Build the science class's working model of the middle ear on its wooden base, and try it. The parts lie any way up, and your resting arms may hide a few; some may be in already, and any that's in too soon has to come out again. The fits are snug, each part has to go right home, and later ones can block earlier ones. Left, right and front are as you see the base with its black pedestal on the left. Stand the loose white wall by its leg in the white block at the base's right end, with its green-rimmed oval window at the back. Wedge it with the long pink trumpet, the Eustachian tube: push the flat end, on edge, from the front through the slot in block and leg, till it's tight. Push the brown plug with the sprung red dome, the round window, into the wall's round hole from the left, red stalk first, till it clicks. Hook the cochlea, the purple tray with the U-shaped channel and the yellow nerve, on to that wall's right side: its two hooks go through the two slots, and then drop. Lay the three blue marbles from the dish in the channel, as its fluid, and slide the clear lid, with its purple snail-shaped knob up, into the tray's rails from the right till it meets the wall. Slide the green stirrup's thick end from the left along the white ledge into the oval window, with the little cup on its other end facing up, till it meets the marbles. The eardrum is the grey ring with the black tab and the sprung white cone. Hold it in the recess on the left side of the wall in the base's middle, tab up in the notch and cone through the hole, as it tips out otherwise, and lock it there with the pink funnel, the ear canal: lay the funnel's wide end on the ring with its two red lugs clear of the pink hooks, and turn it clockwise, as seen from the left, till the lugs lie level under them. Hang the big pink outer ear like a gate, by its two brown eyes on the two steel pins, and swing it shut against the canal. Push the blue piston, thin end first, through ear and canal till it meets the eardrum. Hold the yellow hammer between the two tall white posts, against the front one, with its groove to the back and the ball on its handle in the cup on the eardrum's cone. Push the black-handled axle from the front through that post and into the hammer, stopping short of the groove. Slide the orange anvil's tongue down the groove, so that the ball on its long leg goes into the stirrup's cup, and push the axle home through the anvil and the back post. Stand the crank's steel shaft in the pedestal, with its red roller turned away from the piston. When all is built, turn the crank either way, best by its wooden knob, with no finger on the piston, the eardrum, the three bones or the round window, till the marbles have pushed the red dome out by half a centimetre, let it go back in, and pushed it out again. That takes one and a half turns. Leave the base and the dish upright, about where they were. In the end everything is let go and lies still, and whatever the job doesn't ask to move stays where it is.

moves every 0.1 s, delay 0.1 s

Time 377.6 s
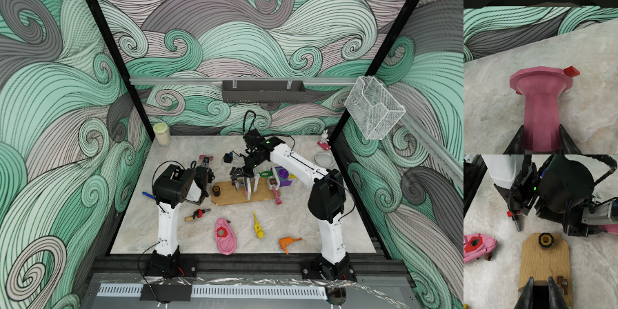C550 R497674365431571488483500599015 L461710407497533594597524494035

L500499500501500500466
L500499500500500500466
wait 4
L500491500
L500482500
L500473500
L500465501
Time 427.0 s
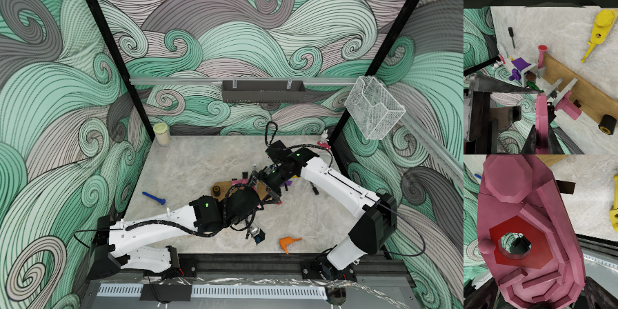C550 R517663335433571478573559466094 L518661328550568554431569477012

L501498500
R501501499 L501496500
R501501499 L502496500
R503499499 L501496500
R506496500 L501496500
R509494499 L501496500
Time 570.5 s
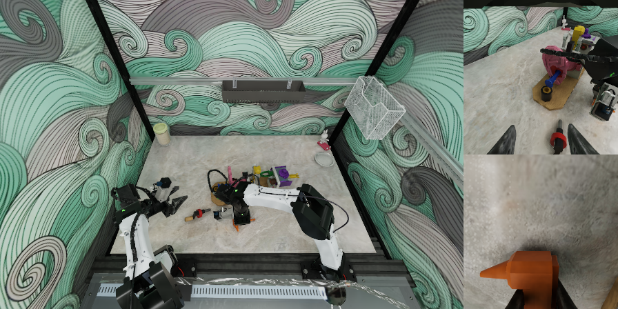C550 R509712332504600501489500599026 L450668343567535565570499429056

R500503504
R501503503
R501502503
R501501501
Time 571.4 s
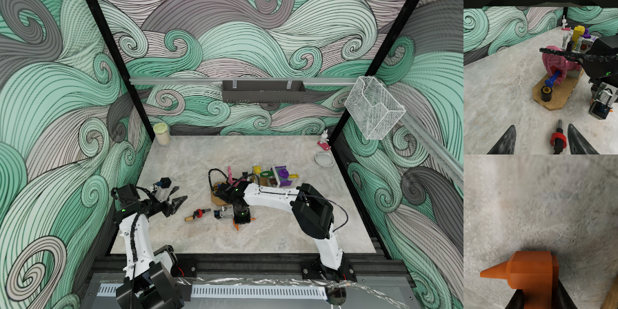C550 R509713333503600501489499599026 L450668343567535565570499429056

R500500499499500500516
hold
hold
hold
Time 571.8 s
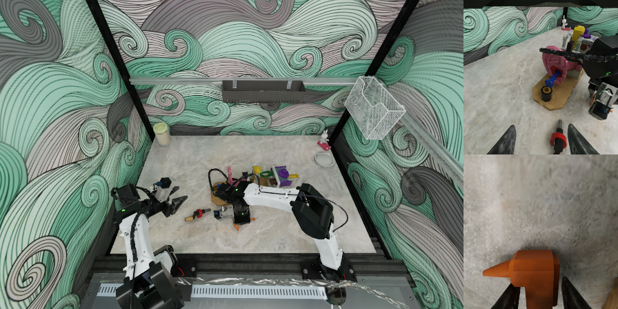C550 R509713332503600500489500599043 L450668343567535565570499429056

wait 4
R501493499
R502487498499500499500
R501478499
R498471500
R496463501
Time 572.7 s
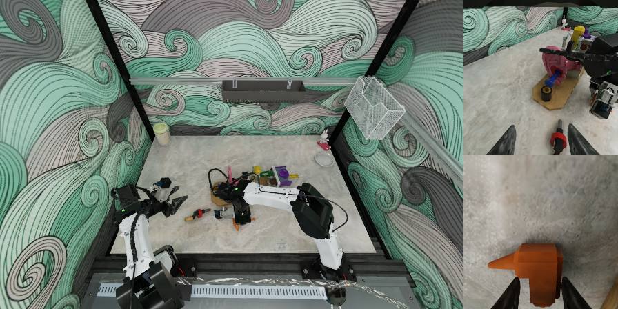C550 R510710332505600499489502599043 L450668343567535565570499429056

R497457500502499502500
R502451505500502506500 L504505502496502502500
R507448509497505509500 L508510503491504504500
R508453509497506509500 L508510504490504504500
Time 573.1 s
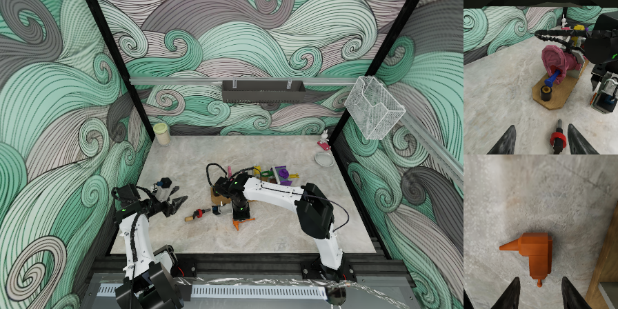C550 R509703333504600497490503599043 L451668342568537564569499427056

R509450512498507512500 L509508504489503505500
R510450510498506513500 L511507504488503505500
R511446510498507515500 L515507503487505506500
R506454508500504513500 L508504504490503505500
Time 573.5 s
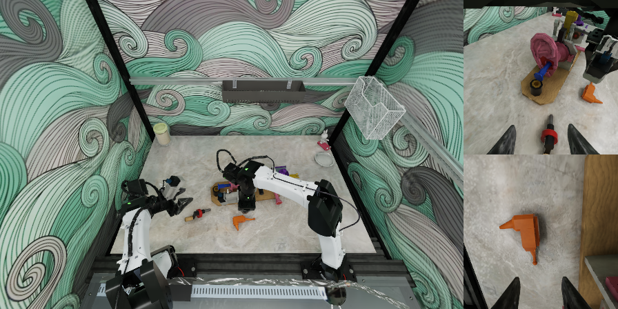C550 R513692338496600493499507600043 L456672342571547553563493423056

R508454508500505513500 L509505502490502505500
R511454508500505514500 L513505500490503506500
R515450510500506516500 L519505499489505507500
R512456508502505514500 L512503501491503505500
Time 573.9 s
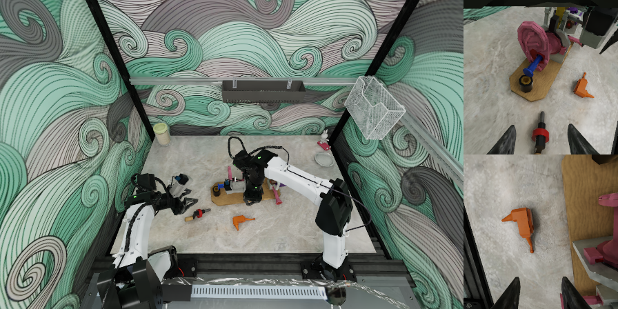C550 R518682343484598491507510599043 L462675341571557541557487419056

R513455507502505514500 L511503500491502506500
R516456505502505515500 L514504498491503508500
R520453506501506517500 L520504495490505509500
R516459505502505514500 L512502498493503507500
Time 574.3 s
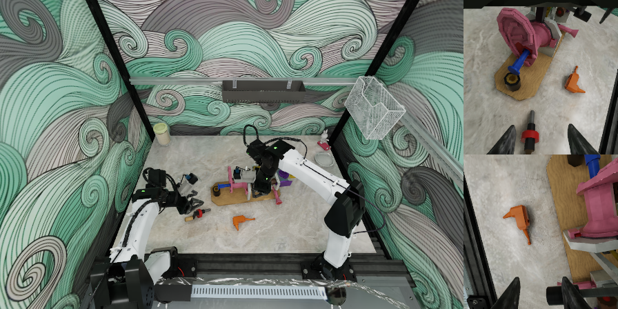C550 R523674347474596492513512598043 L467677340570563532553484417056

R518460502503505515505 L511503498493502508500
R520462501503505516505 L513504496493503510500
R525460501503506517500 L520504493492505511500
R532461501504508518500 L520504492493505513500
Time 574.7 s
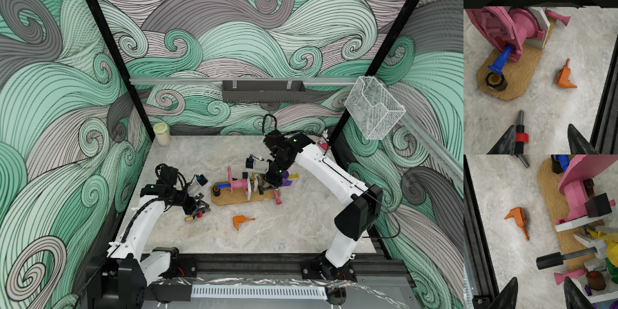C550 R533664351460592496522514597048 L474679336566572520547481413056

R533465498504508518500 L520505492494505514500
R528470495504506517500 L517505493495504514500
R528473495506507518506 L518506494496504515494
R529475496508507519506 L520506494498505517494
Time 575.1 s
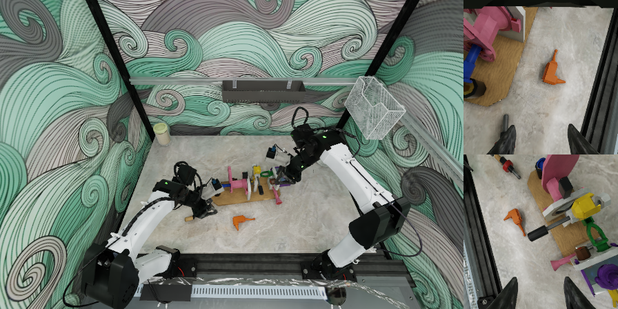C550 R544657352449586502531516594049 L481681332559580510540482410055

R523478496508506517500 L517504497499504515500
R523478499512507518500 L520506499501506516500
R525481499515508519500 L524508500503507517500
R518485498513505515500 L520507502503506513500
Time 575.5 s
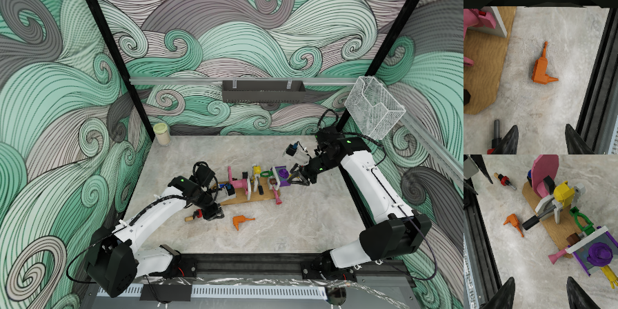C550 R557655351437576513541519589053 L490684328545589502531486406051

R520485499516506514506 L522510504503506513500
R519488499518506514506 L525513508504505513500
R517492497515505513500 L526511508504506511500
R519493497517507511500 L527516510504506510500
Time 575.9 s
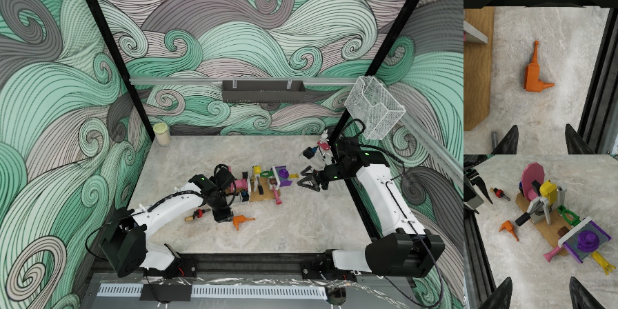C550 R566655350432568525549517585059 L497688327534594498523490403051

R517495497518506511500 L527519515505506510500
R516498494517506510500 L528520518506505509500
R519502492519508509500 L527523518506506508500
R518504492520508508500 L522521518506505507500
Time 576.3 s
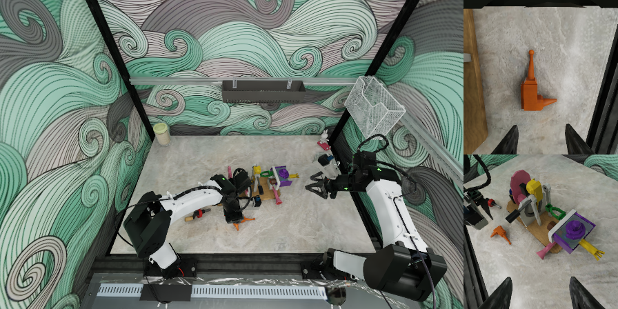C550 R575659347429558541558514580059 L506696328522598497515493401051

R514503492518507506500 L517515518506504505500
R510501495518505504500 L512508514505503503500
R507500497517504503500 L507501510504502501500
R506502495515504503500 L505498508504502500500
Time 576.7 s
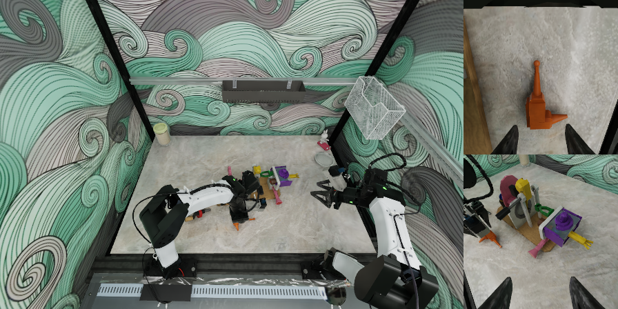C550 R580664344431550553565511575059 L509701331517598498513496401051

R505500496514503502500 L505498506503502500500
R503497498512501501500 L504499506503501501500
R502496499511500500500 L504499506503501501500
R501497498511500500500 L504500505
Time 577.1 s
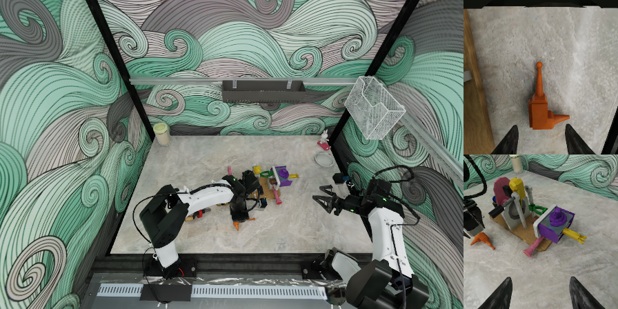C550 R582667343433544560570507571059 L510700332517598500512498401051

R501498497510501501500 L502501502
R500499496510501501500
R500498497510501500500
R499497498509500500500
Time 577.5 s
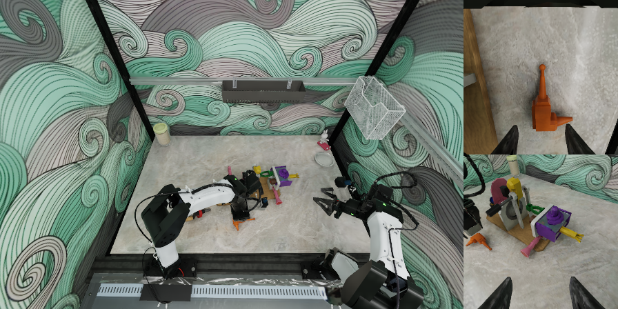C550 R583669341435541564572506569059 L510700333517599501512499401051

R499494500508499499500
R498493501507499499500
R498493501507499499500
R498493500506499500500
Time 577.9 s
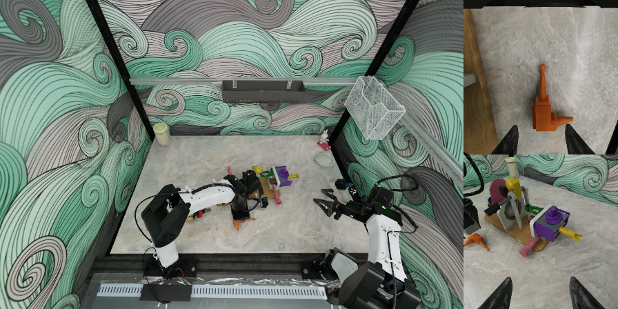C550 R584669341435539565572503569059 L510700333517599501512499401051

R497493500505499500500
R498494500504499500500
R498497500
hold
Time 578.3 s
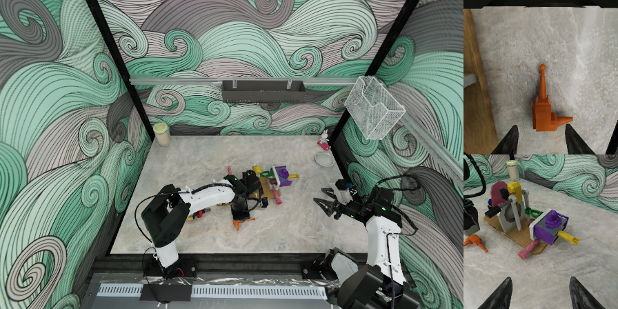C550 R583668341435537567572500570059 L510700333517599501512499401051

hold
hold
hold
L504508502500500499500
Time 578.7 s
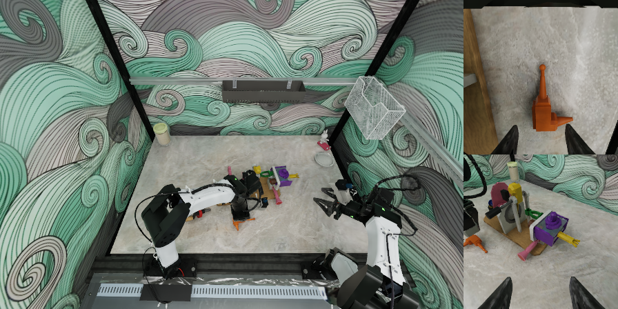C550 R583668341435536567572500570059 L510700333517599501512499401051

L508516504501500498500
L507516503
L504519500
L500520497
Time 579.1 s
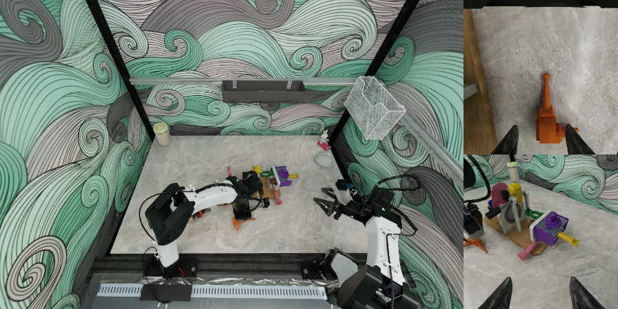C550 R583668341435536567572500570059 L513703334519598503511501401051

L498522496499500501500
L497518496
L497515497
L497513497
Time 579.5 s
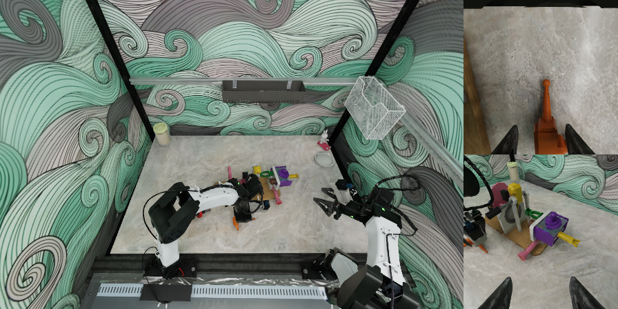C550 R583668341435536567572500570059 L513708334519598503511501401051

L497514496
L496516495498499502500
L496516495498499503500
L495516496498499503500
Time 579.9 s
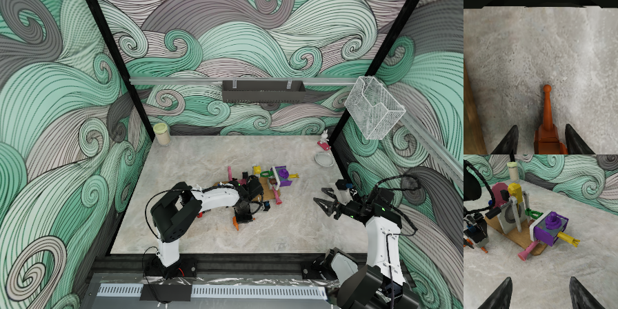C550 R583668341435536567572500570059 L514711334519598503510501401051

L494512496
L494509496
L493507496
L493507496
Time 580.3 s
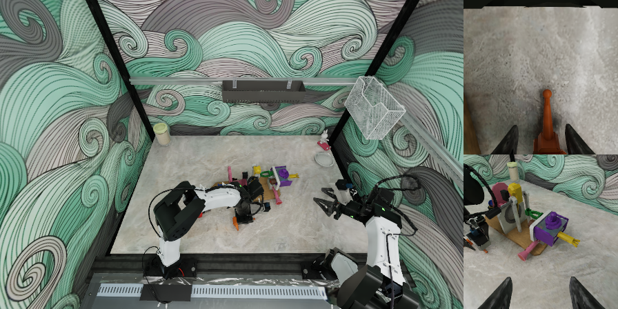C550 R583668341435536567572500570059 L515712334518598502510501400051

L493507495
L492507495
L494505496
L496502498
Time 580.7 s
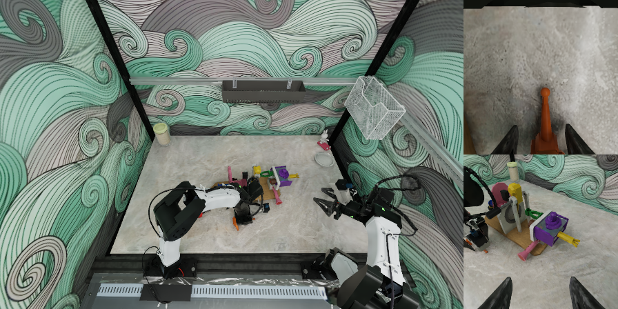C550 R583668341435536567572500570059 L514713333517598502510500401051

hold
hold
hold
L500500500500500500460
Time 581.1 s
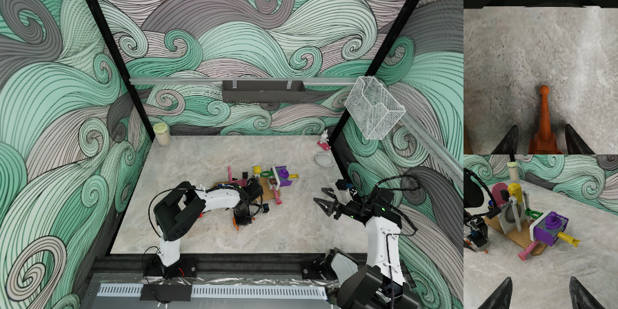C550 R583668341435536567572500570059 L513714333517599501511500401051

L500500500500500500460
L500500500500500500468
L500500500500500500475
L500500500500500500475
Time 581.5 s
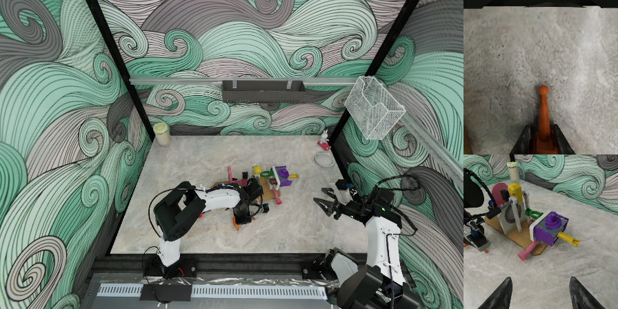C550 R583668341435536567572500570059 L513714333516599501511500401026

L500500500500500500475
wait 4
L499490499
L498481499
L499472500
L502464502
L510462491501494495490
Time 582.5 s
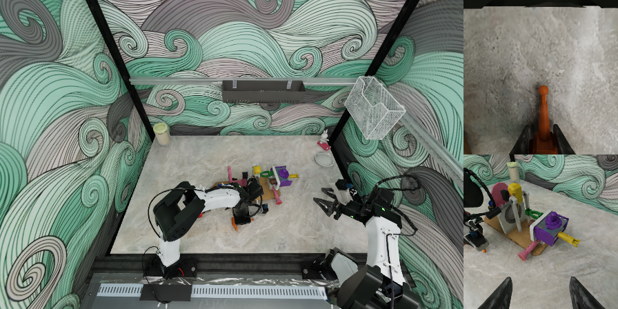C550 R583668341435536567572500570059 L511711332514599499511498401026

L515464477501488494490
L512473477500488495490
L512475478498484493490
L511477483497480491490
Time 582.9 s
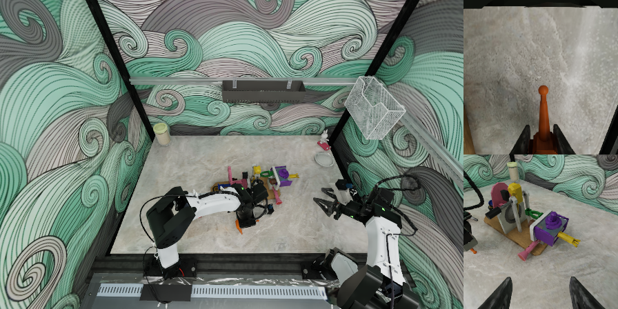C550 R583668341435536567572500570059 L516704326518598501517498402026

L514474488496478487490
L520470492497478484490
L523469499496478482490
L523470503495478482490
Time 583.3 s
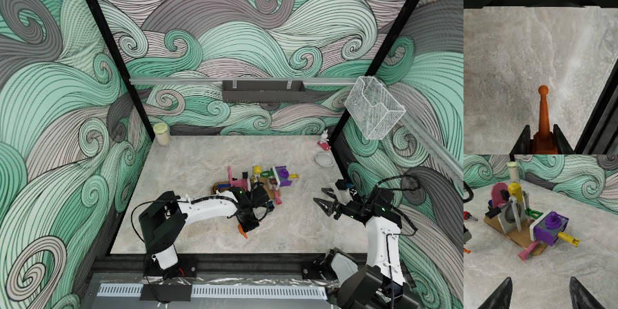C550 R583668341435536567572500570059 L519699322525597503537493407026

L522471506494478481490
L521469508494478481490
L521467509494479480490
L521466512494479480490
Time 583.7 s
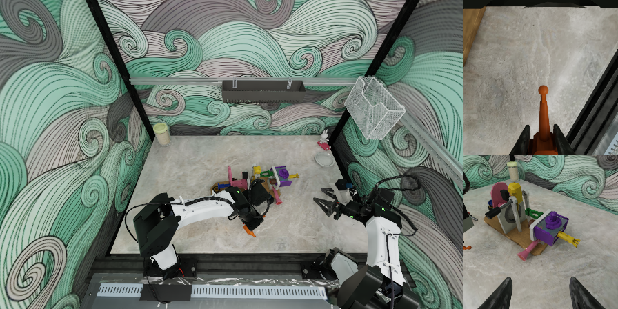C550 R583668341435536567572500570059 L524693322538592505556481419026

L520465515493479479490
L519464517493479479490
L518462518493480478490
L518460519493480478490
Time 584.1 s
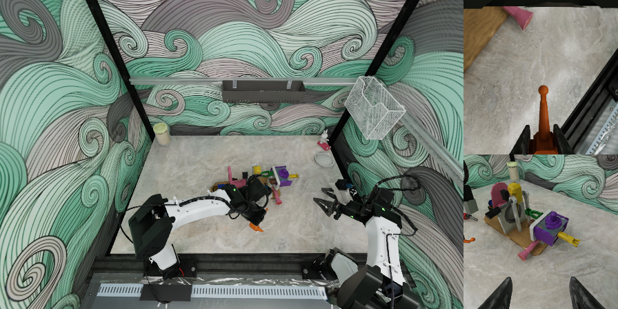C550 R583668341435536567572500570059 L528688325548587507566469432026

L517459520493481477490
L516458521492481477490
R501500500 L515457522492482476490
R501501500 L514455522492482476490
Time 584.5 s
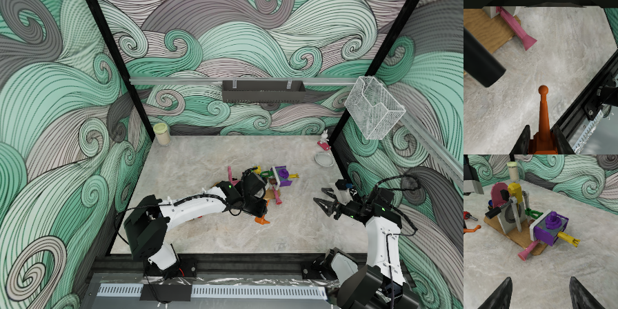C550 R583668341435536567572500570059 L531681330559580510573453450026

R501500504497500493500 L513454523493483476490
R500499508494500487500 L512453523493483475490
R498493515493501479500 L511451524493484475490
R498488520494502475500 L509450525492484474490
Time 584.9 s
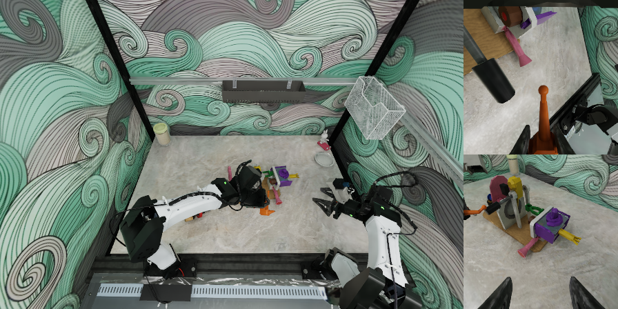C550 R582668342437543564570497571059 L534674336569571515571437470026

R498485525498506473500 L507448526492485474490
R499483530503509473500 L506446525493486473490
R494477535510512476500 L504445525493487473490
R491469539518515478500 L502444525494488472490
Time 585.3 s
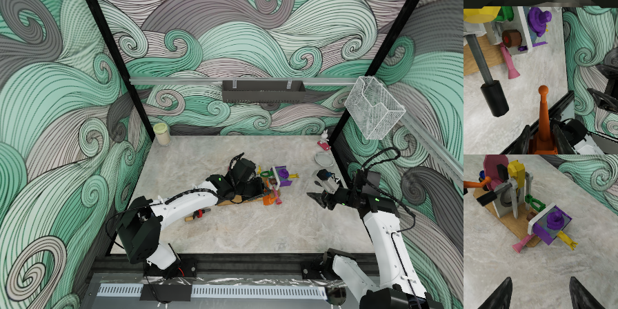C550 R576664347447560560564481575059 L535666343578560520562422490026

R486463537522516485492 L500447523495490474490
R484458534525516492492 L499449520496491475490
R483455532526515497500 L498450518497493477490
R478456526526514503500 L497451516498494477490
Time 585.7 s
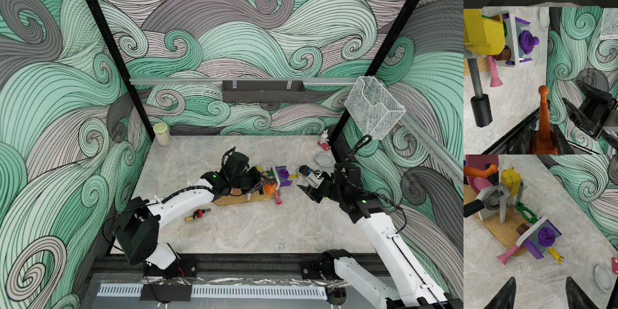C550 R566658354461557572561458567051 L534658350585546526546411508026

R474459521525512507500 L495451516499494477490
R471462516524511510500 L494451516500495478490
R483467515520511509500 L496456511502497482490
R481466511519510513494 L494453512502497480490
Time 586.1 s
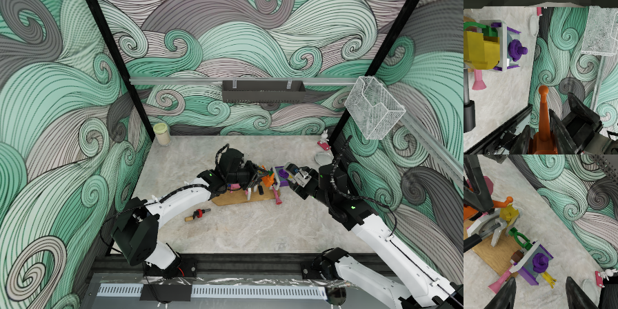C550 R553652355461543581563448558051 L533653355588536530532407518026

R477466507519509517494 L491452513502496478490
R474468504518508518500 L489452514502496478490
R470467499518507522500 L485449516502496476490
R471465498518509527500 L482446516503496473490
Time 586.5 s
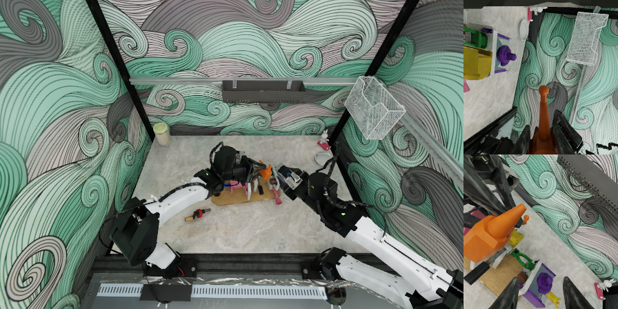C550 R544648354459529587569448550046 L530648360591526534518405526026

R481469500515508523500 L485451511505498477490
R485470498513508526500 L481466508505498479490
R486468495513508530500 L477478507505499480490
R483472490512506532500 L477496503503499484490
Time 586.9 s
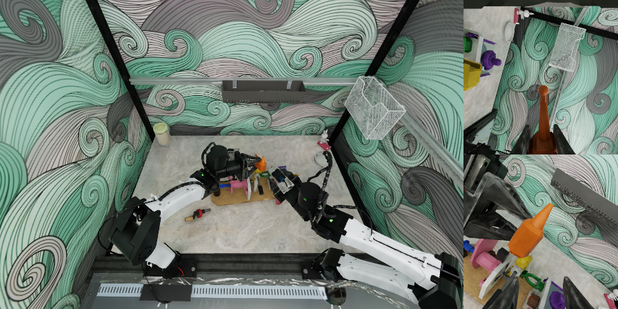C550 R536645352457515589577455545046 L526646364592514537502405531026

R485475489510505532500 L482503499504499488490
R494474493508506530500 L490499495506501491490
R496473492508505532500 L495489497507501493490
R495475490507504534500 L497481501508501493490
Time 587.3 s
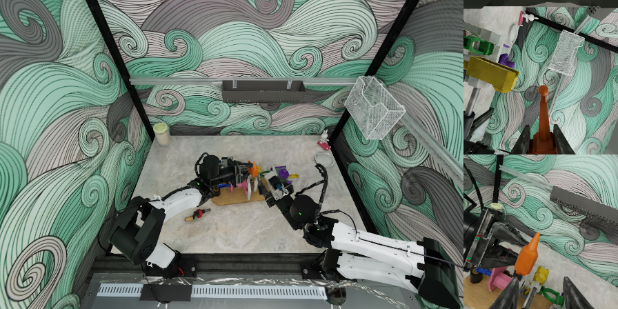C550 R528644347456501590585469542046 L521654363591511539496407537026

R495480490506503535500 L498478502509501494490
R498482491506502535500 L498480502508501495490
R503484495505503530500 L497483502507500496490
R506486498504503523500 L497484503507500496490
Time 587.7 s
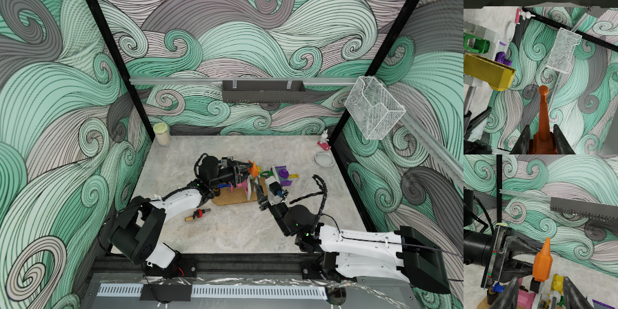C550 R523644344457487590590489541046 L520653363592508539494406535026

R507487499502503518500 L498486502506500497490
R506491500501502514500 L499489501505500498490
R503497500501502510500 L500493500503500499490
R501502500500501508500 L500495500
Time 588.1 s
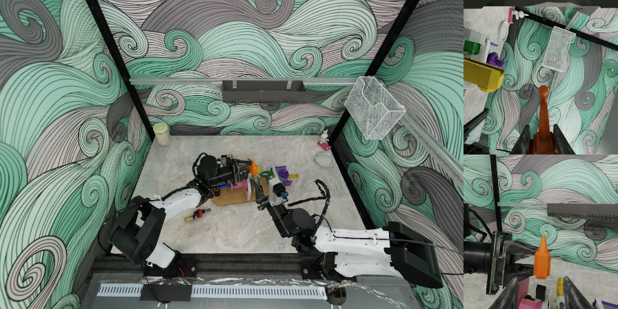C550 R524643344460482590592497540046 L520650364592504539491405531026

R501504500500501507500 L500497500
R502500499500501507500 L500498500
R503497499500501507500 L500498500
R504495499501501506500 L500498500
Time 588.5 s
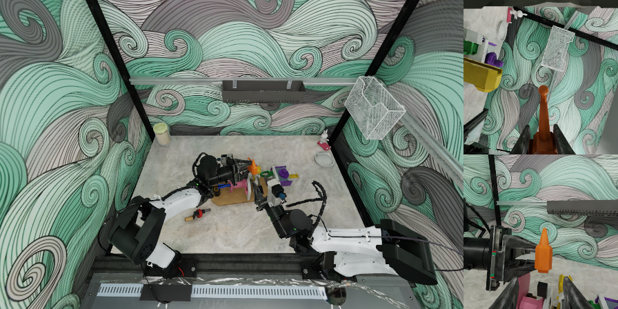C550 R523645344461482590592499539046 L520650364592504539491405531026

R504495499501501506500 L500498500
R504495499501501506500 L500498500
R504496499501501505500
R503497500501501504500
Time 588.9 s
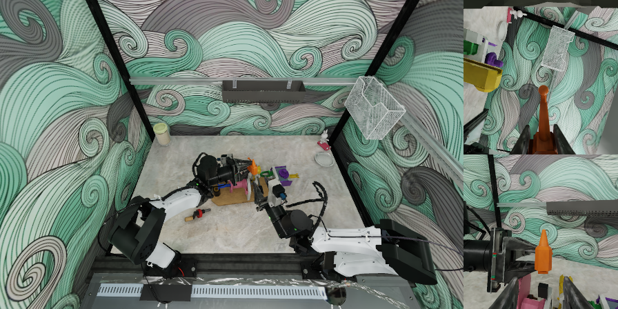C550 R523645344462481590592500539046 L520650364592504539491405530026

R502498500500501503500
hold
hold
hold
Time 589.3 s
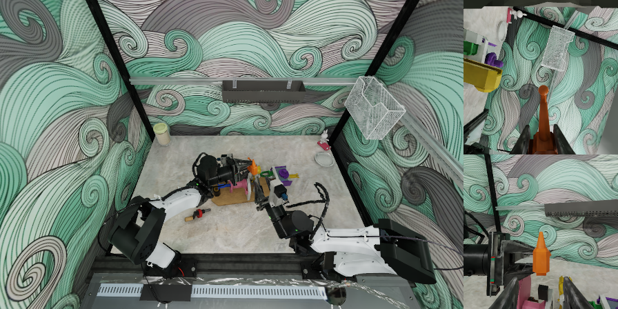C550 R524644344463479591592503538046 L520650364592504539491405530026

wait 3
R496498509
R492496517500499499500
R491495516
R490492517
